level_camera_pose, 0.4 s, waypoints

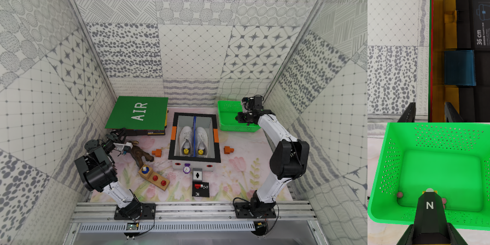R 382 706 621, 1 78 62, 100 -4 4, 36. L -329 703 500, 52 -1 85, 0 100 1, 35. Camera 886, 2 77 63, 100 -2 0
R596676405501578562600496504036 L418676375552499585500600501035

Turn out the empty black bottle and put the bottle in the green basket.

R606688432505571570600500494000
